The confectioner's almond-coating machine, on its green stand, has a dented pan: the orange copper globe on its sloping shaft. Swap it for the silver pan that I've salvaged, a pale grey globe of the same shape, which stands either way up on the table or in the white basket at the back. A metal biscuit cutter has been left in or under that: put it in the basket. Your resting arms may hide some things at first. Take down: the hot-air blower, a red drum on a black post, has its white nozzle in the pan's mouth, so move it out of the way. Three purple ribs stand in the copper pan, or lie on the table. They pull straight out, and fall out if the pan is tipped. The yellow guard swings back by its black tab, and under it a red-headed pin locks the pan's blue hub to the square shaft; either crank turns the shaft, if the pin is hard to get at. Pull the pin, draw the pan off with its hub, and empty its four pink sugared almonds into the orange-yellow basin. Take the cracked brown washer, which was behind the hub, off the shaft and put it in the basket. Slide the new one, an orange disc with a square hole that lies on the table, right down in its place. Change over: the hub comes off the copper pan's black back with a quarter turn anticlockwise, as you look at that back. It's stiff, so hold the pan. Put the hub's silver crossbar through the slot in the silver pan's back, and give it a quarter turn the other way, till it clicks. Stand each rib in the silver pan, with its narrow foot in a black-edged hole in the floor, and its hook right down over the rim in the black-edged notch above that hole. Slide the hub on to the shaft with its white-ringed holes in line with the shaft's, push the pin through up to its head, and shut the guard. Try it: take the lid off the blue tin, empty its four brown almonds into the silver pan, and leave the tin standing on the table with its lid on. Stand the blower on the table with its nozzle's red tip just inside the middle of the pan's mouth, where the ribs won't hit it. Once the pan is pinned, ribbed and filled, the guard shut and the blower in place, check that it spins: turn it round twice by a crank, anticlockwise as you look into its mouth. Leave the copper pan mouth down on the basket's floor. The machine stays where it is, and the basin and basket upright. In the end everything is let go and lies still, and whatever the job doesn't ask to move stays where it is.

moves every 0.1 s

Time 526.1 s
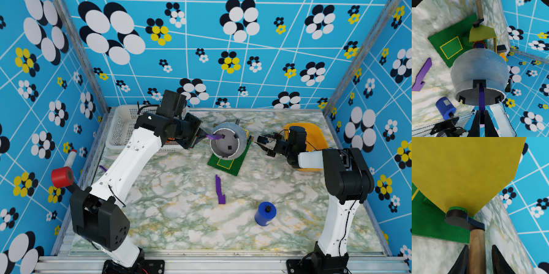C551 R560702409432537563532437571028 L503652374563567539544428553007

L501504500
L501502500
L501503501
L501503500
L501502500
L501502501
L501502501
L501502501
L502502503502499500494
L503503505503498500494
L503505506503498500494
L503504507502498500494
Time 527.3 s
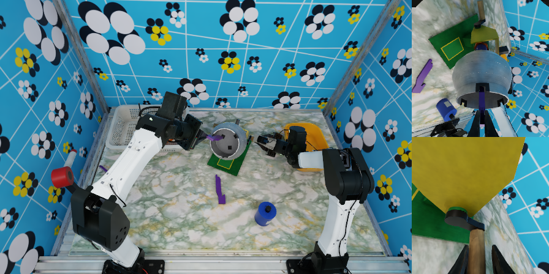C551 R560701409432537563532437571028 L504654374563567540544428553007

L502502507502498500494
L503503507
L503504507
L503502507
L503500506500497501494
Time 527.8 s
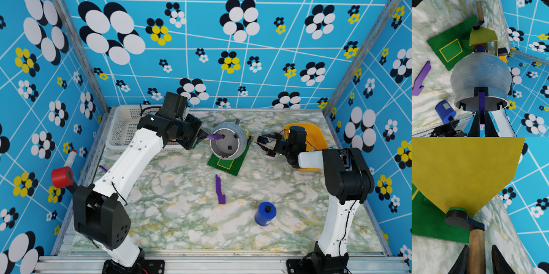C551 R560701409432537563532437571028 L504655376563567540544427553007

L502499506499499500494
L501497506499500499494
L501496504502501498494
L502497501504501497494
L502498501505499498494
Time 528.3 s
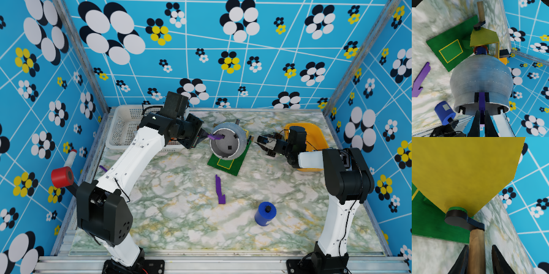C551 R560701409432537563532437571028 L505657378563567539544428553007

L502497500506498499494
L503492499504497501494
L501490501503495502494
L501490501501497502494
L500490503499498502494
